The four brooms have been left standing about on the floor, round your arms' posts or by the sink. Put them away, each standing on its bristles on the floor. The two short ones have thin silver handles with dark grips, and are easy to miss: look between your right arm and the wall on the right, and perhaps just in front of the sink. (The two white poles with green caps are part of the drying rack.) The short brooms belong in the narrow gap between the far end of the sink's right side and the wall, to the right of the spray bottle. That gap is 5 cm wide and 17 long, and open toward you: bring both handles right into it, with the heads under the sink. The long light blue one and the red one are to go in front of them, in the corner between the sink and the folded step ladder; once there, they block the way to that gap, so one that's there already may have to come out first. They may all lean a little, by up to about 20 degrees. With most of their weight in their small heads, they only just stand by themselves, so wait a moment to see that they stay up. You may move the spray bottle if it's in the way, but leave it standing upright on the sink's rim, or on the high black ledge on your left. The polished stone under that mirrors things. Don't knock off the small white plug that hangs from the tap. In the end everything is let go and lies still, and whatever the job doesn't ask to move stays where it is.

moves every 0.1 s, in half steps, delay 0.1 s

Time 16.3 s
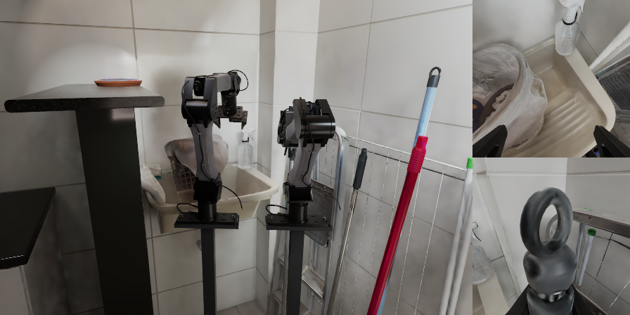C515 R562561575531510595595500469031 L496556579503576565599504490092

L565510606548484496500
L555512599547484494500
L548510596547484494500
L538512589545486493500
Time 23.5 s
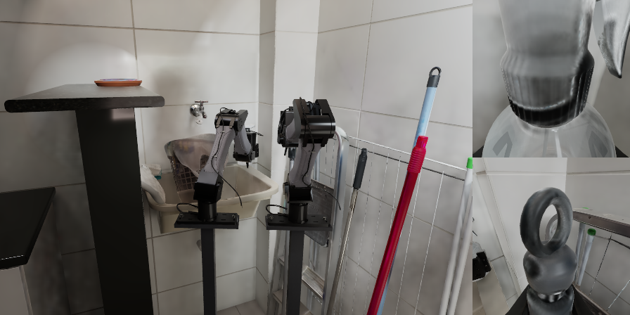C515 R563562575531510595595500469031 L511594642491511599600501509076

hold
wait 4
L497488496502496501490
L494472493503494499490
L489434477508490497490
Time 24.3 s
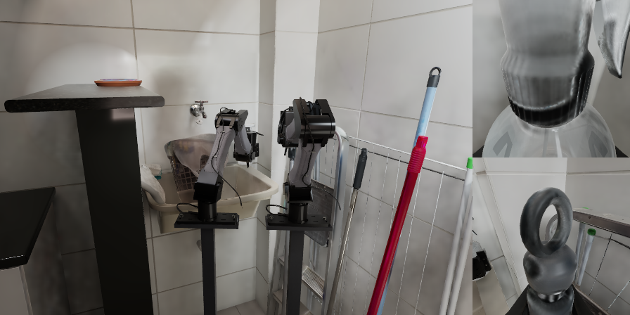C515 R563562575531510595595500469031 L511593642490510599600500510076

L483400465513484495490
L477378449514480493490
L474372443514476493490
L469384434511474496490
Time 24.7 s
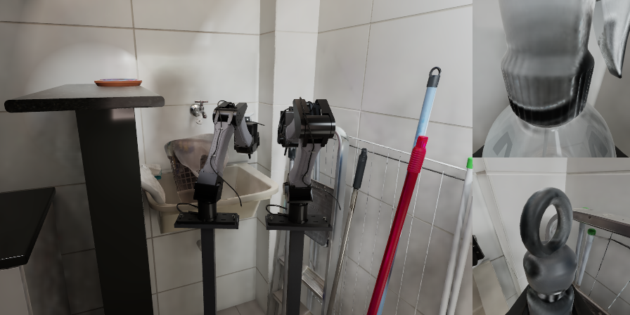C515 R563562575531510595595500469031 L510574637485500599599495515076

L465400430505474498490
L461418428497474501490
L459428428492474503490
L457430427488476506490
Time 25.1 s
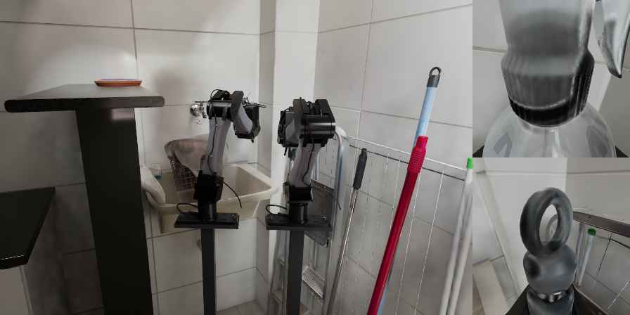C515 R563562575531510595595500469031 L506549625474489596596486525076

L457434427486476507490
L459436428484476510490
L463442429481476513490
L465444433477478516490
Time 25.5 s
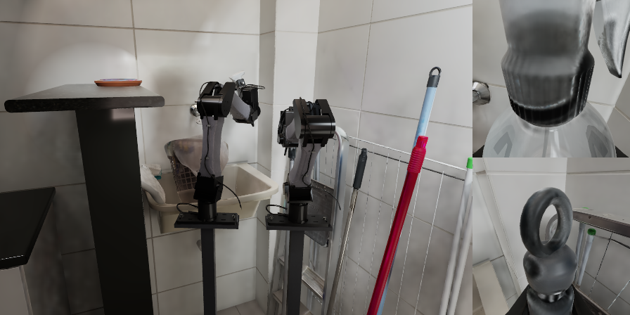C515 R563562575531510595595500469031 L500527611462485591592479534076

L466440435474478517490
L461430437474476517490
L453422436477476516490
L440428436476476517490
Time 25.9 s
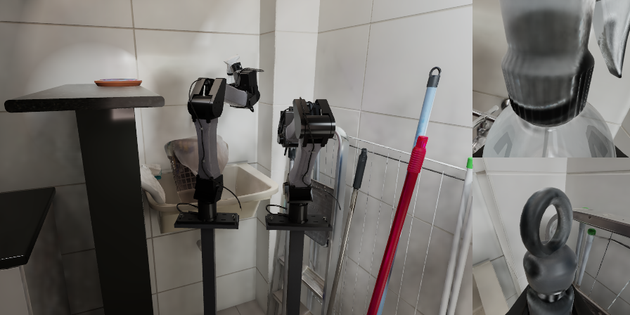C515 R563562575531510595595500469031 L493511598453485587587478544076

L427438439474476518490
L416452445471474519490
L407464449468474520490
L394474452467474522490
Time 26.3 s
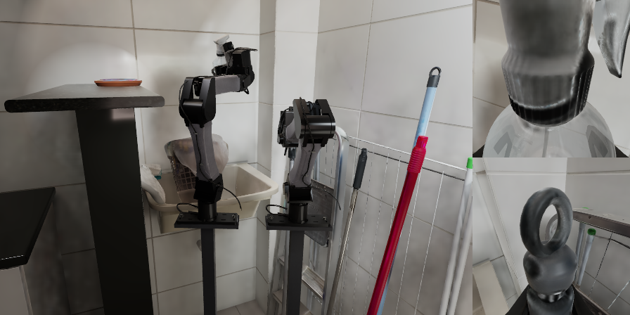C515 R563562575531510595595500469031 L482493584443484581582476552076

L392480453467476522490
L394482452467478522490
L398482454468480520490
L406482455468484520490
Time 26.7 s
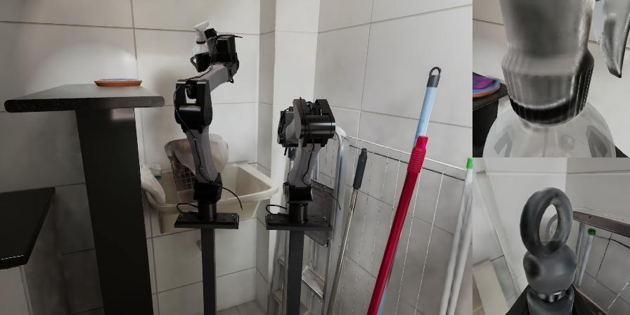C515 R563562575531510595595500469031 L461483571431484570572478566076

L410484457467488518490
L413488459465488517490
L414492457465488514490
L416498458465490512490
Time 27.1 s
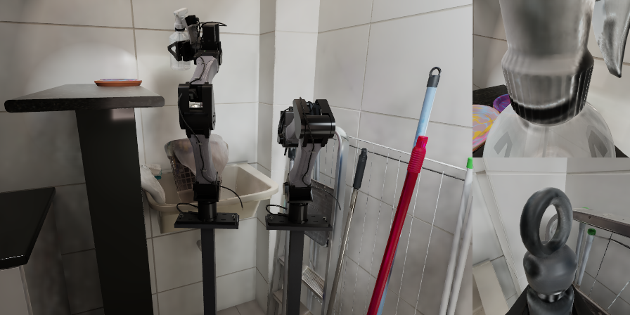C515 R563562575531510595595500469031 L443474555421482559561481577076

L418502459464490510490
L421506461467490504490
L427508463467492500490
L430516467469492496490
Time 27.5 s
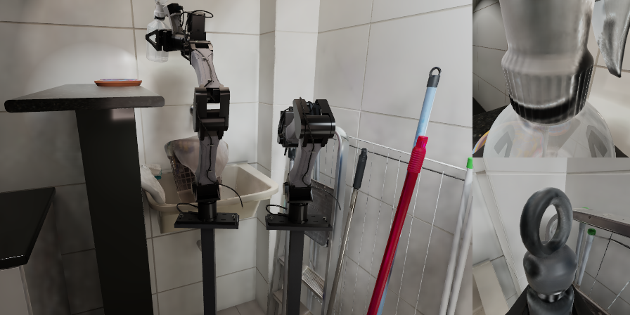C515 R563562575531510595595500469031 L427467538413480546548487586076

L429524468471492491490
L423536475471490486490
L419542475473490483490
L415548469475488479490
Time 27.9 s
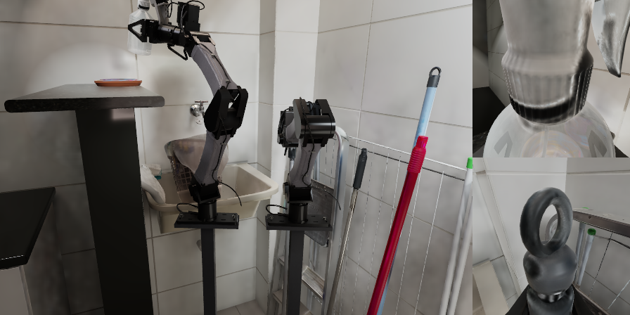C515 R563562575531510595595500469031 L418463521408479532534490593076

L409556468476486475490
L398570463479486470490
L391578455481486466490
L387588444483486465490
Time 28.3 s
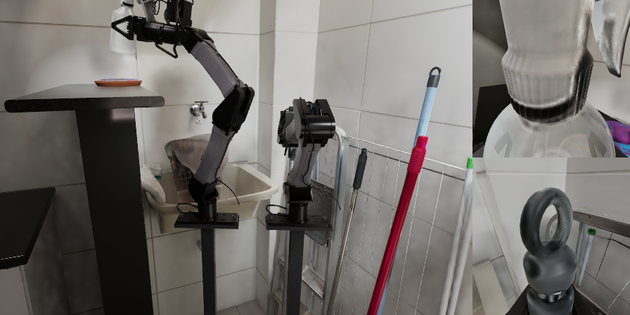C515 R563562575531510595595500469031 L408465507402485516517495598076

L387594440486488465490
L388600447488492464490
L396600449491494467490
L411604469494500471490
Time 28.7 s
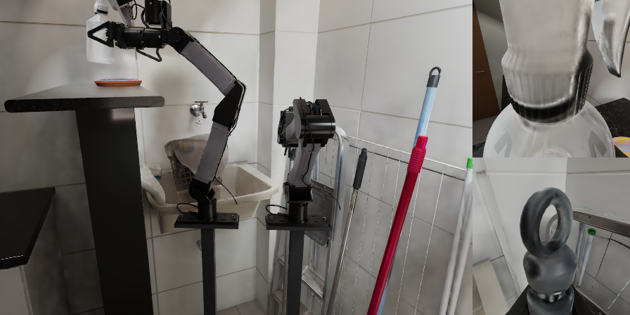C515 R563562575531510595595500469031 L395473494400497503503498600076

L421604480495502473490
L438590495496506480490
L458568500495506491490
L473544501496506498490
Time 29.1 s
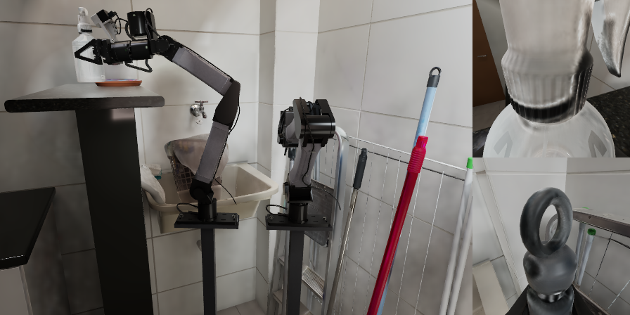C515 R563562575531510595595500469031 L387488490401510501501499600076

L484528501
L485516499
L479520499
L474518499
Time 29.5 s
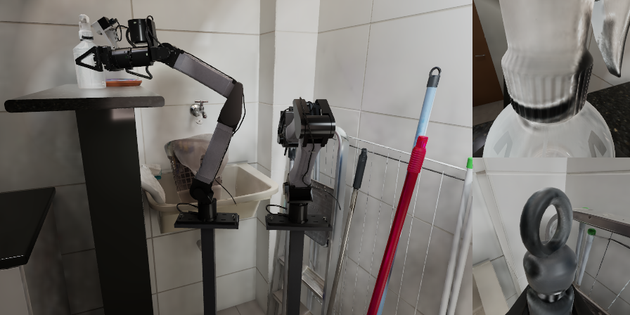C515 R563562575531510595595500469031 L388491490400509502502499600076

L474520499
L476518500
L476520500497502496490
L477520498496502494490
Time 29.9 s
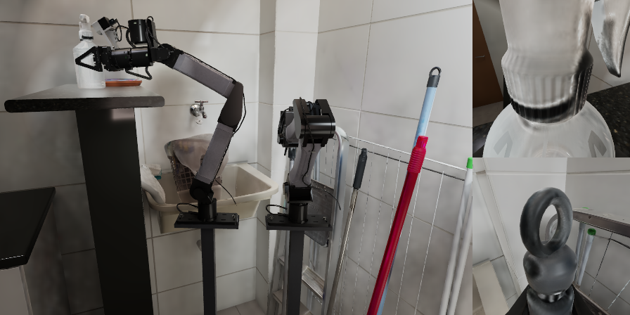C515 R563562575531510595595500469031 L387491490400508502502499600076

L477520498496502494490
L479518499496502494490
L479518499496502494490
L479518501498502495490
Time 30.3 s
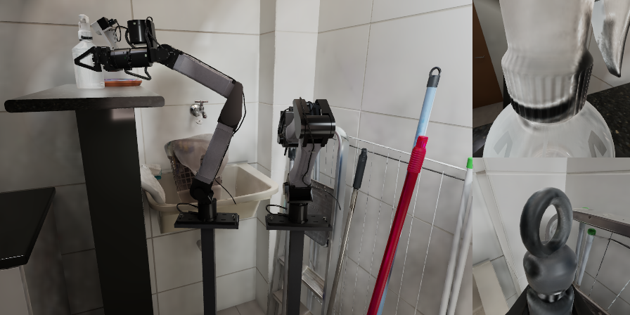C515 R563562575531510595595500469031 L387491490400507502502499600076

L487518500498500495490
L491518500499500493490
L496518500499500493490
L496518500499500493490
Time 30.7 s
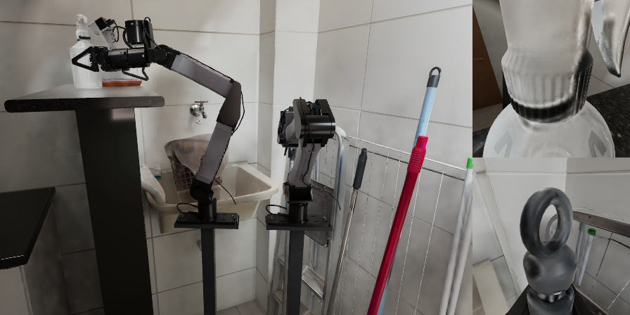C515 R563562575531510595595500469031 L385491490400507503503500600076

R499498497 L496518500499500493517
R496498494 L496516500501498494517
R494496490502502501490 L496516500501500494515
R493496486 L501512498
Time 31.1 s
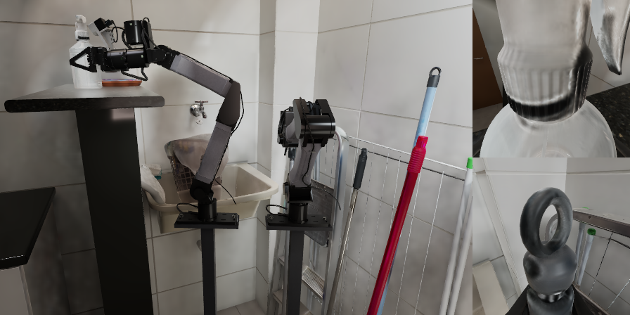C515 R563562574531511595595500469031 L384492490400508503503500600091

R497496501504504502490 L509508500
R505496518503508504490 L513506500
R508498539503510504490 L525502499
R508494559502510505490 L538496498
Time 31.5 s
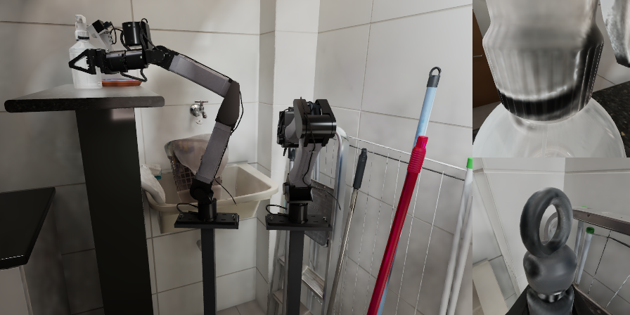C515 R563563575533511594594499467031 L384494490401510503503500600091

R493482576504510506490 L554492499
R480468584508510506490 L563486499
R463458587513510506490 L583484497
R456448588517512506490 L598488498
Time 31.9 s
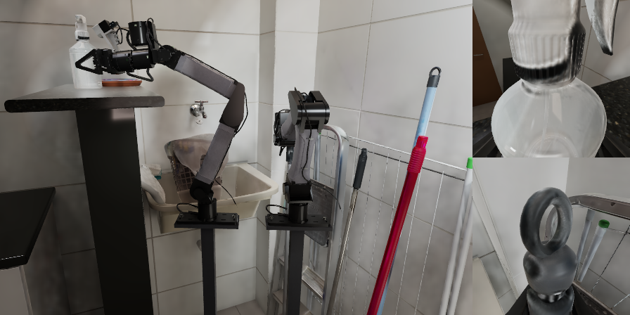C515 R561569585537519591593496463031 L390493489401510503503500600091

R455442585519514507490 L599462511501504507500
R459442582521514508490 L592436526501508512500
R462448575518514509490 L564404548502516519500
R466458572514514507490 L543382564503522526500
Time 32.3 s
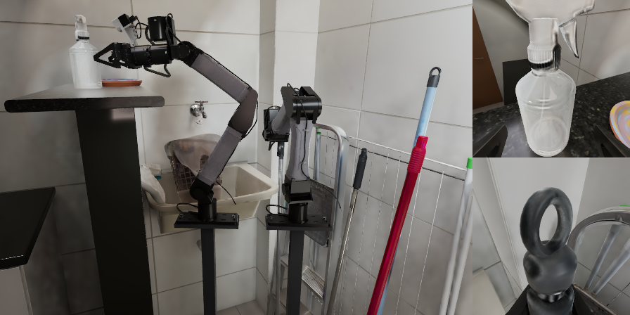C515 R553565599540517590592496460031 L403487492400505507507500600091

R466472568510512507490 L518382575507524528500
R467486566505512504490 L489398583507524523500
R470500563501512503490 L464416594508526521500
R470508563497510501490 L458416598510524525500
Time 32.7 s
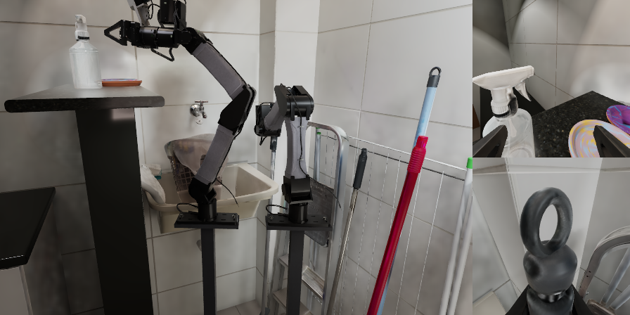C515 R547561610543512589590502456031 L406470507403492525525500597091

R474516560496510500490 L464412598512524530500
R474522559494510499490 L470404601515524534500
R478524551494510499490 L479398601518524537500
R478526547494508499490 L483394601519526540500
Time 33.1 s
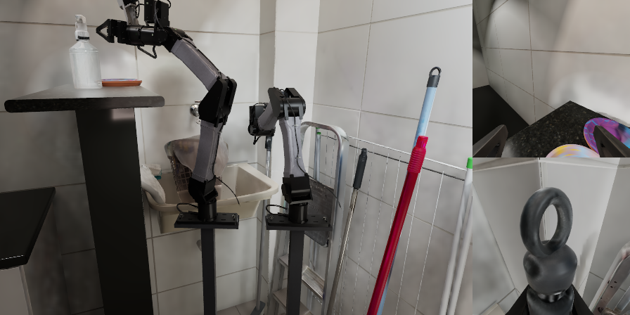C515 R543563620547512588588502453031 L394465527409487540540500592091

R481522535496506500490 L482404600520526538500
R484516530497506501490 L482416600519526535500
R485510522 L494430579517522530500
R486506520 L508440557515518525500
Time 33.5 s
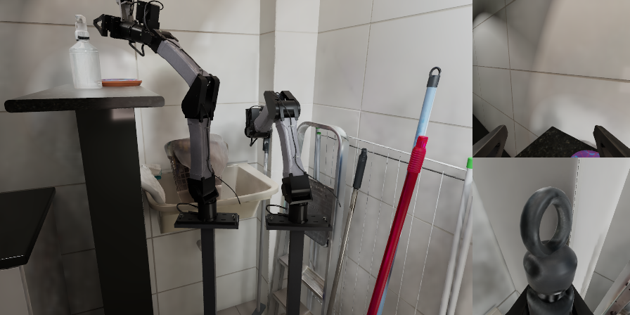C515 R541567625549513586587500451031 L386457544417474549551501586091

R487502518 L522446524512512521500
R488502516 L531446506511508519500
R489500515 L532452498510506516500
R490502511 L528460498507506512500
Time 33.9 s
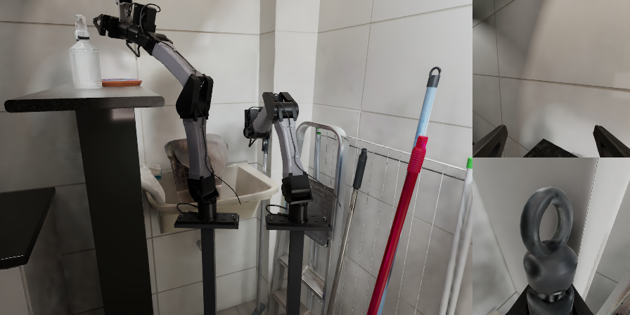C515 R541568627550513586587500450031 L384455549421469552555501584091

R489502508 L524466500506506510500
R490502506 L524468500506504510500
R490502506 L520474500506504507500
R490500506 L510488502
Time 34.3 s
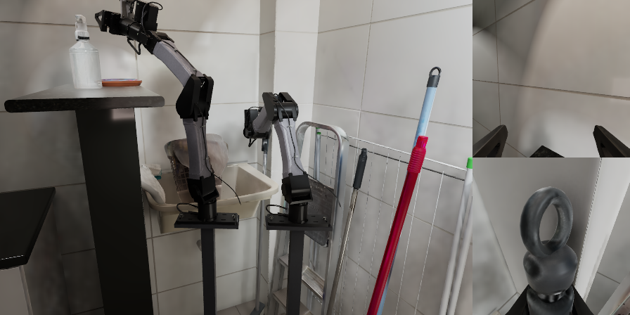C515 R540568628550512586586501450031 L387451549423464553556501583091

R493502506 L504496502
R496502503
R499502502 L496504503
L496504503
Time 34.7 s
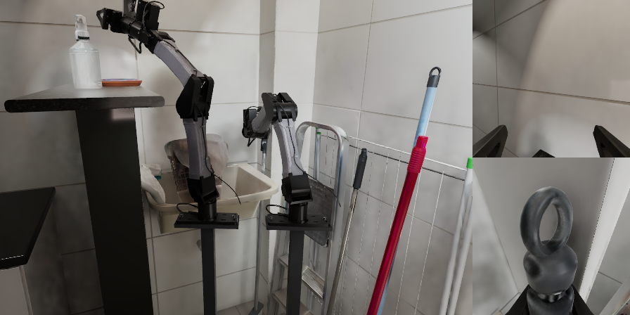C515 R539568628550513586586501449031 L388450549424463553556502583091

L496504503
hold
hold
hold
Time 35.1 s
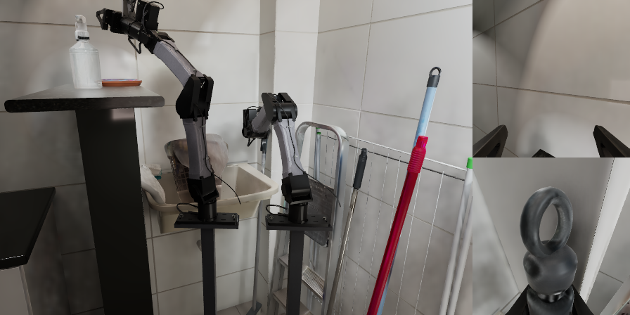C515 R539568628550513586586502449031 L388450549424463553556502583091

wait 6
R500508500
R500516500
R500526500
R500530500
R501522498
R502514496
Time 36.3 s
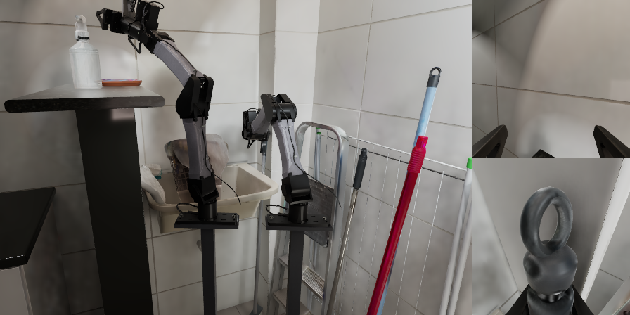C515 R539570629550514585586501449031 L388450549424463553557502582091

R500514496
R500514496
R500514496
R502514496
R502514496
R502514496
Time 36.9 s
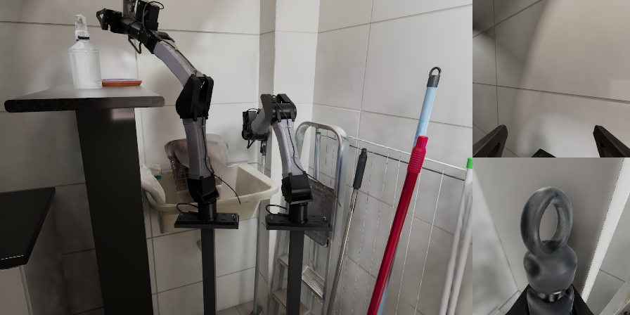C515 R539570629550513585586501449031 L388450550424463553557502582091

R502514496
R502514496
R501514498
R501514498
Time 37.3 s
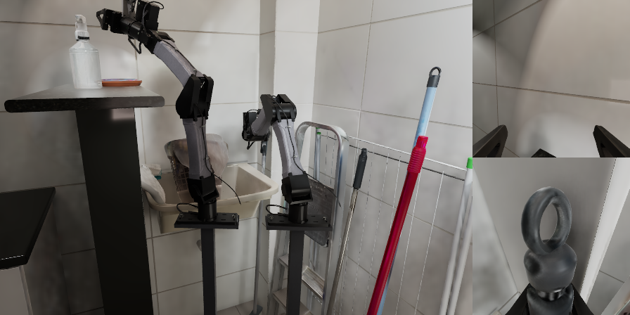C515 R539570629550512586586501449031 L388450550424463553557502582091

R500514500
R500514500
R500514500
R500514500
R500514500
R498514499
R498512499
R500512500
R500512500
R500512500
R500512500
R500512500
R500512500
R497512501
R495510502
R489510508496500500490
R483510516
R479510530494500499490
R476512542492500498490
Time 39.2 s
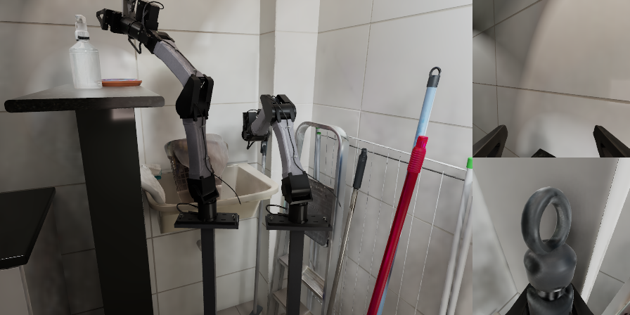C515 R539570630551512585586501449031 L388450550424463553557502582091

R471514546492498498490
R470514545492498498490
R468514545492498498490
R468516545492498498490
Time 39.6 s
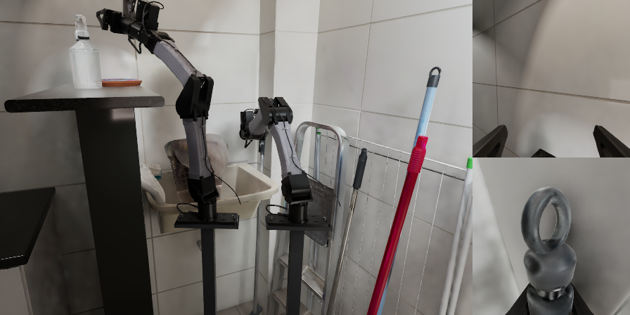C515 R537571637552513585585499448031 L388450550424463553557502582091

R467516546493498497490
R467516546493498497490
R469516547492498498490
R470518545492496498490
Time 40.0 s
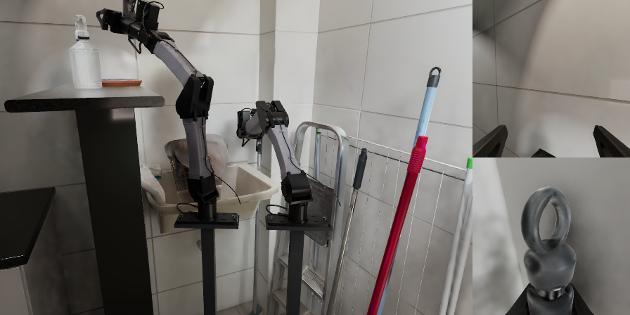C515 R534572644552514584585497448031 L388450550424463553557502582091

R470516541492496498490
R471514537492496498490
R473514529493496497490
R475512524495496497490
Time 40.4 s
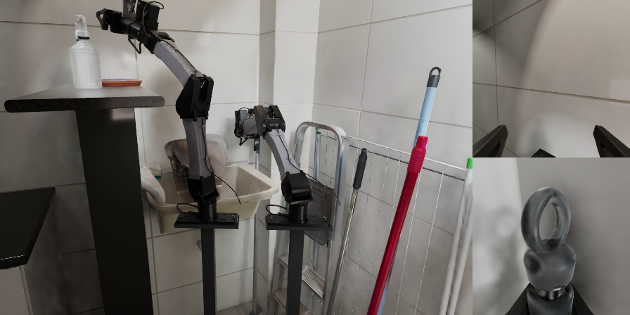C515 R532573650552516584585495448031 L388450550424463553557502582091

R479512517495496497490
R481512513495496497490
R483512508
R484510506
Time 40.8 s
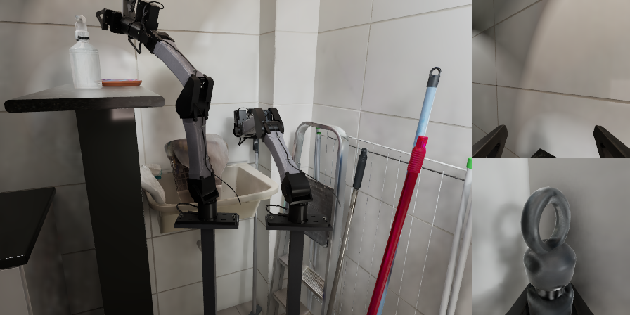C515 R531573653553516584585494448031 L388450550424463553557502582091

R484510506
R484510506
R485510504
R488510501
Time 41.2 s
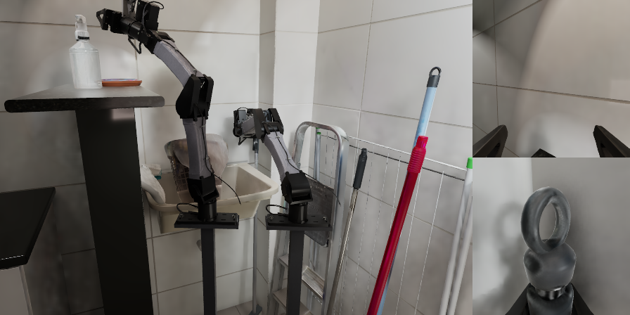C515 R530573653553516584585494448031 L388450550424463553557502582091

R490510502496498498514
R493510501496498500511
R495510502496498500510
R504494497494498490500
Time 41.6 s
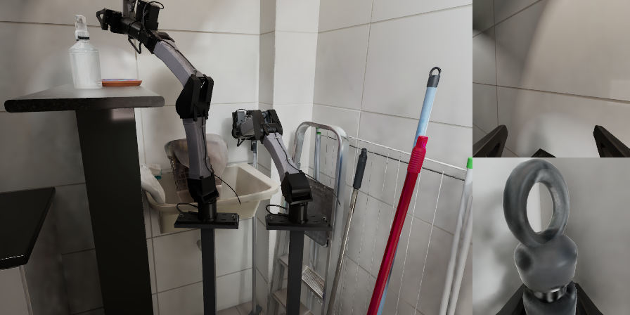C515 R528577654551518584586498449042 L388450550424463553557502582091

R511470496497500488500
R512466497499502488500
R512466497499502488500
R512466497499502488500
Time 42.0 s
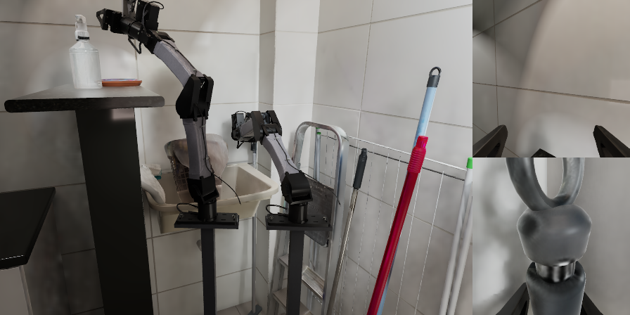C515 R527579654550520585587497450042 L388450550424463553557502582091

R512468497500502491500
R511468496
R506468496
R506470496506502501500
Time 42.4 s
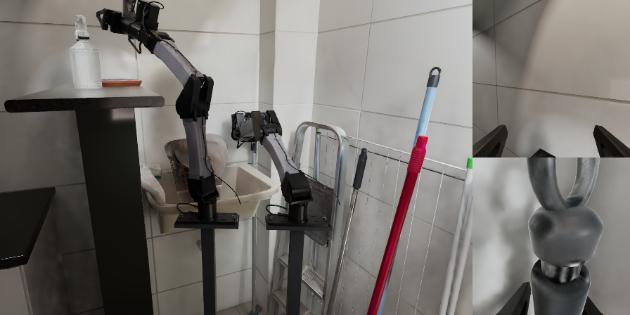C515 R527579654550520585587491451042 L388450550424463553557502582091

R504472495505502503500
R504478497505502503500
R501490498
hold
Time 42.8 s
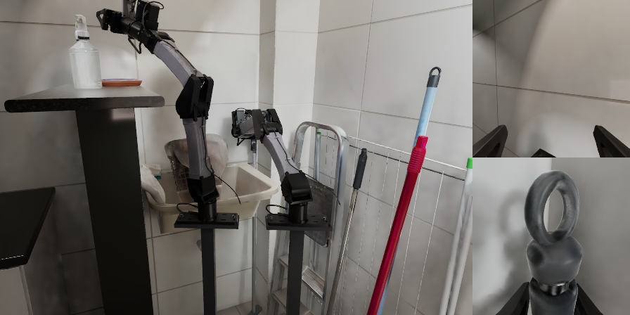C515 R527574653550518585587492450042 L388450550424463553557502582091

R500510500
R499510502
R499510502
R499508502
R500510500
R500510500
R500510500
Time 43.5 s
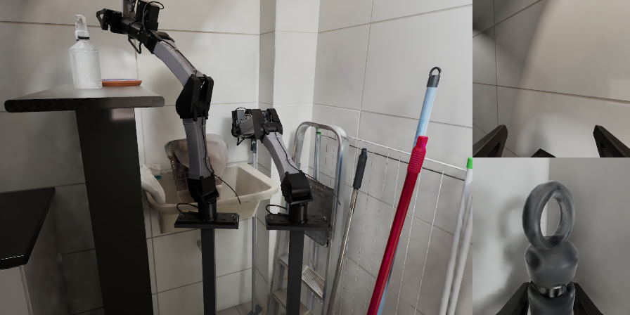C515 R527574653550517585586493450042 L388450550424463553557501582091

R500512500
R500512500
R500512500
R500512500
R500510500
R500508500
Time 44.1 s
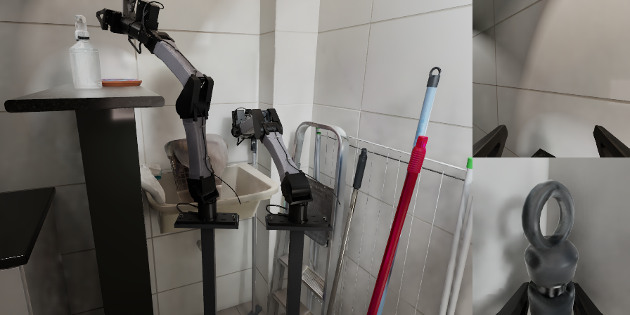C515 R527574653550517585586493450042 L388450550424463553557501582091

R499506502
R499504502
R499504502
R496504498
R494502493500496500500
R488500483498492499505
R482494472500486500505
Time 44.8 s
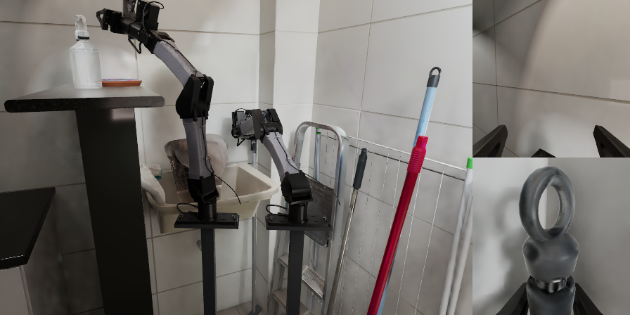C515 R528577653550518584586492450043 L388450550424463553557501582091

R475464464504480502506
R471432459512476503500
R480416440514482507525
R491420421512488508523
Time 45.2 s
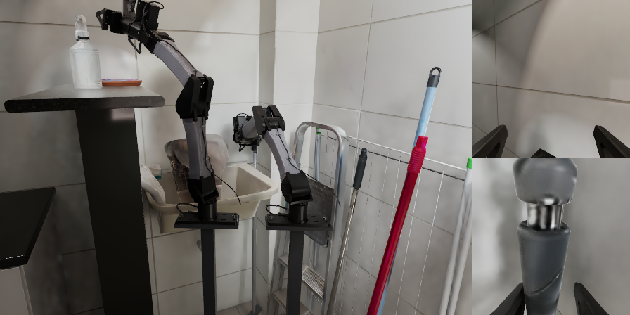C515 R528582646546523586589489455054 L388450550424463553557501582091

R518434400506502507512
R541442389504514511500
R565454382501524512500
R579464376499530511500
